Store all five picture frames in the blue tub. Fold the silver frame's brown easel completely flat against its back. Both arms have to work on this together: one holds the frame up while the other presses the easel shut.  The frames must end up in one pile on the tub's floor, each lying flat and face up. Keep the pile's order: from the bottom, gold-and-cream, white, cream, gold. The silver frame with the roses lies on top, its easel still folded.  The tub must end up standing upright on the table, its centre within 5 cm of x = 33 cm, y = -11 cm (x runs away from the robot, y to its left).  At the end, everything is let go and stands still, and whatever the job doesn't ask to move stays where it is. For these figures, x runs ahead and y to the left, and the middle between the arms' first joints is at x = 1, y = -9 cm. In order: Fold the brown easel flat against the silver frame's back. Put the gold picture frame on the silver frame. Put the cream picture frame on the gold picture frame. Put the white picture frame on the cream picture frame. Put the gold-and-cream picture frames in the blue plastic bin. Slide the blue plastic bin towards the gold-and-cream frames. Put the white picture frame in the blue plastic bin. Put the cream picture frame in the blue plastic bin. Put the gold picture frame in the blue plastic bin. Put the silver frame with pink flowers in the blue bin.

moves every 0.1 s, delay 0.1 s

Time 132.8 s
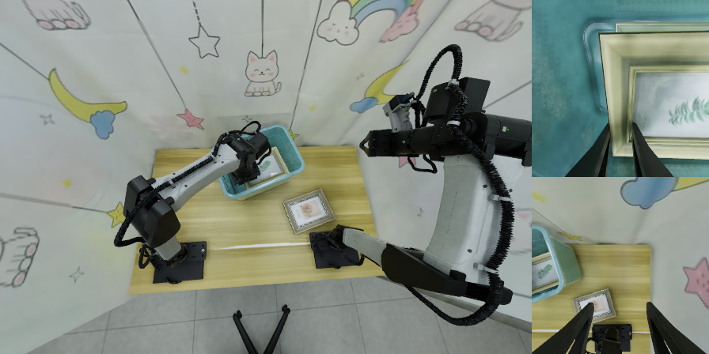C571 R587610313499588548600500503067 L487663304502600501591498542026

L493500498
L493500498
L493500498
L493499498
L493499498
L493499498
L493499498
L493499498
L493499498
L493499498
L493499498
L493499498
L493499498
L493498498499499502540
L493497498499499502540
L493496498499499501535
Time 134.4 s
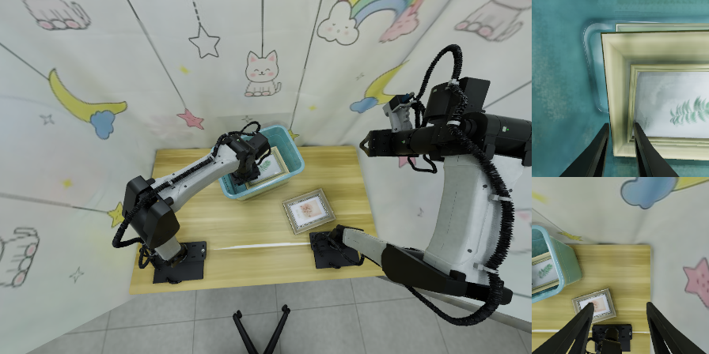C571 R587610313499588548600500503067 L486663304501600501591499542048

L499495500500499499505
L500490501
L501485502
L501471502
L501456502
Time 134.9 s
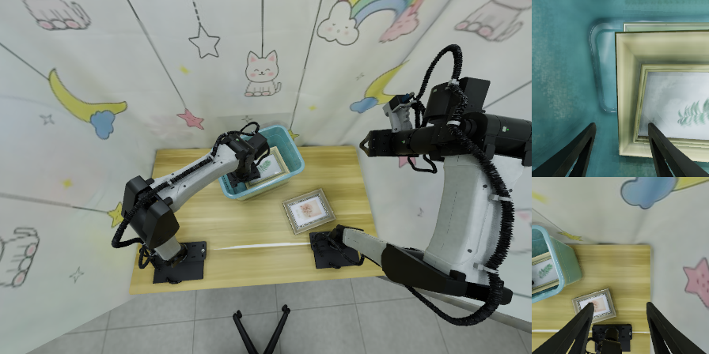C571 R587610313499588548600500503067 L485662303500600500591500542067

L501444501
L498441498
L494444494500500499500
L493446492501500498500
L501449485503500496500
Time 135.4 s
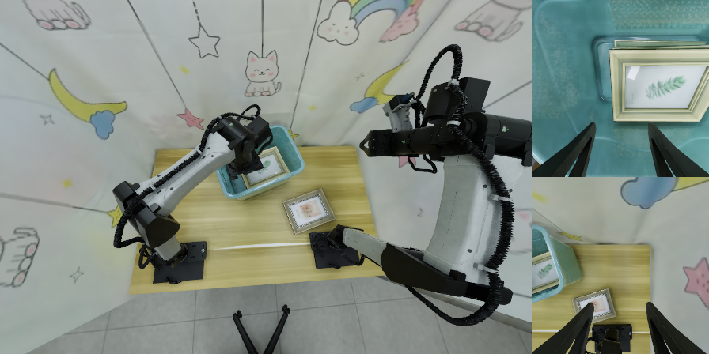C571 R587610313499588548600500503067 L487645306504600505590494542067

L510448479506500493500
L520454473506500491500
L529458466506500491500
L532458465506500489500
L520461475506498490500
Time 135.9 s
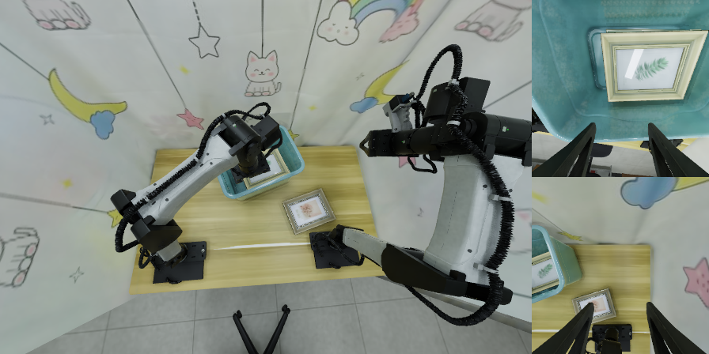C571 R587610313499588548600500503067 L495636299507599507591490540067

L519465477504497490500
L522465475504497490500
L530464471504498489500
L524469474503499491500
L523477475501499493500
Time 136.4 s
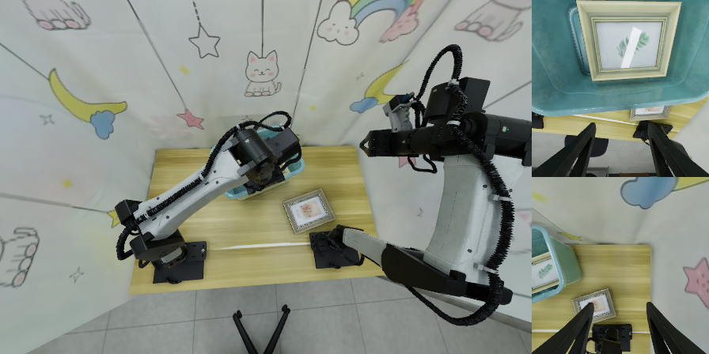C571 R587610313499588548600500503067 L506630290515598511591482538067

L524484476500498494500
L531487472499498494500
L524488476500499495500
L524494477499499496500
L524499479498498497500
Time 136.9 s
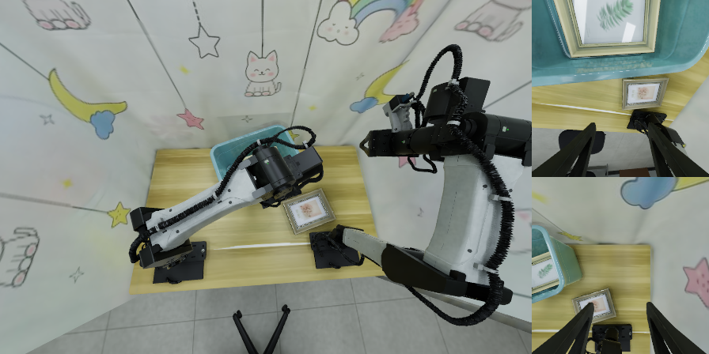C571 R587610313499588548600500503067 L516629281519598510590479537067

L530502477498498497500
L530512475497499500500
L526518476497500502500
L523522481497499504500
L522523484497499504500
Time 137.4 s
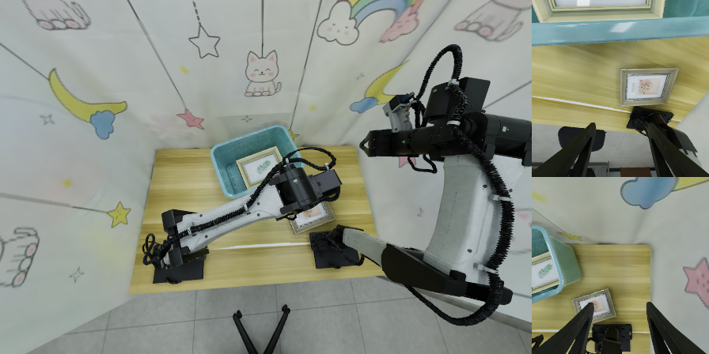C571 R587610313499588548600500503067 L526639273513599506592485537067

L521524484497499504500
L518525483497499505500
L512512487
L512512486499499501500
L512514486499499501500
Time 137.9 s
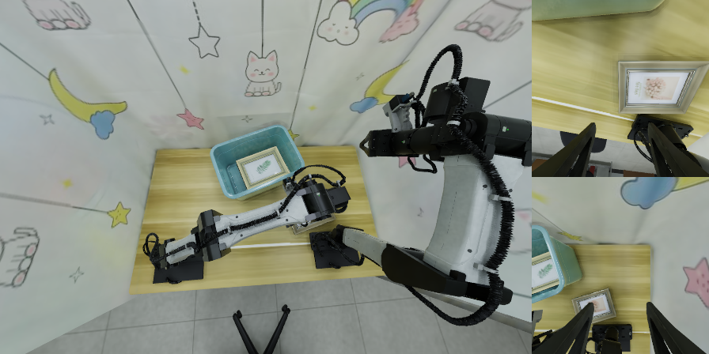C571 R587610313499588548600500503067 L533654268504600503593495537067

L516523484499500501500
L515520487
L515523490499500499500
L513525492
L513525493500499498500
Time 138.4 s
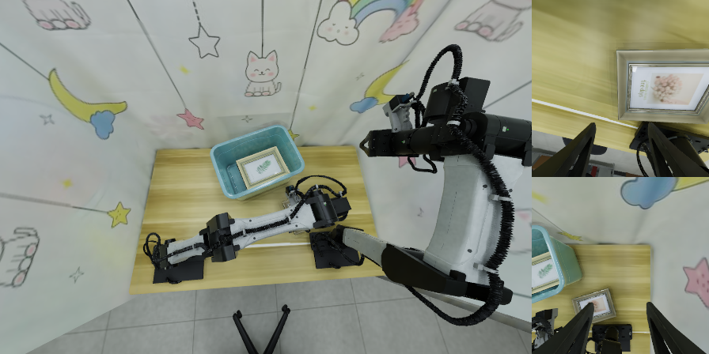C571 R587610313499588548600500503067 L535664264498600501593501537067

L513525494500499497500
L514520495500499495500
L511518496500499495500
L511513497500499495500
L513506498501500494500
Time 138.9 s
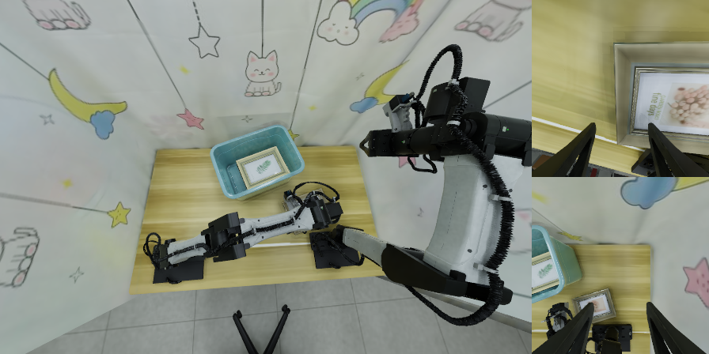C571 R587610313499588548600500503067 L535677263495600501593504537068

L513503498501500494500
L510503497500500495500
L509502497500500496500
L509503497500500496500
L508506497500500496500
